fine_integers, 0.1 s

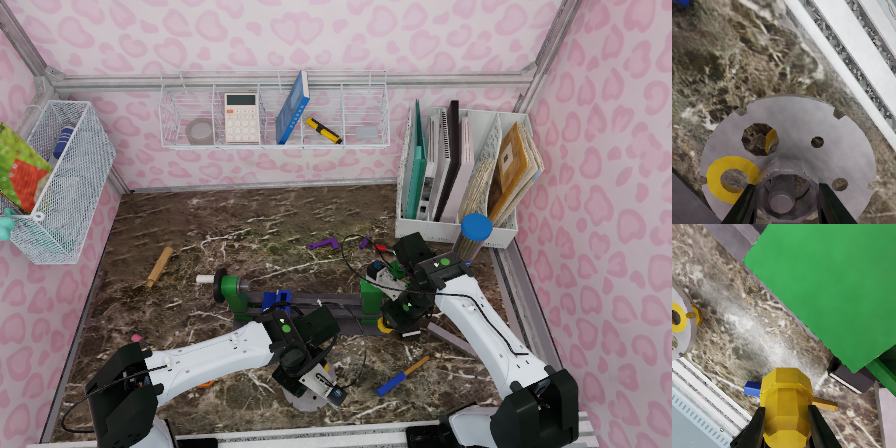R 225 -183 155, 2 29 -96, 61 -76 -22, 28. L 127 2 81, -12 -17 -98, -75 66 -2, 39. Camera -88 -45 979, 57 -3 -82, -5 -100 0
22475,-18271,15473,-27102,-9147,-1688,2803,12724,224,8083,12255,-26941,1521,3930

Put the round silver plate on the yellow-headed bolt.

22473,-18271,15475,-27104,-9134,-1713,0,12937,-41,6635,12361,-26957,1248,0
